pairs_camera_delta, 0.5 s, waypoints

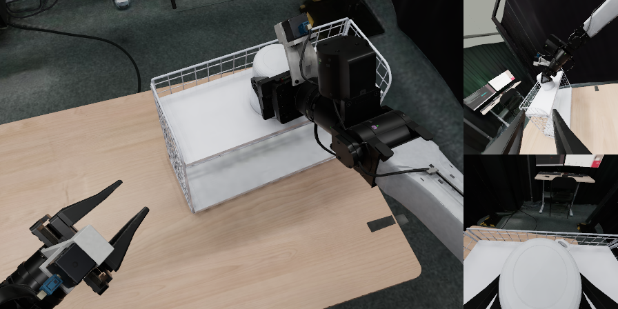R 77 -131 670, -41 -47 78, 89 -39 23, 83. L -123 56 476, 67 -68 30, 66 73 18, 42. Camera 785, 0 -51 -86

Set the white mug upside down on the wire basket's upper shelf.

R: position x=+1 y=+6 z=+2 rotation rx=-1.1 ry=+0.6 rz=-0.3 grip=+12 | L: position x=+0 y=+0 z=+0 rotation rx=+0.0 ry=+0.0 rz=+0.1 grip=+1
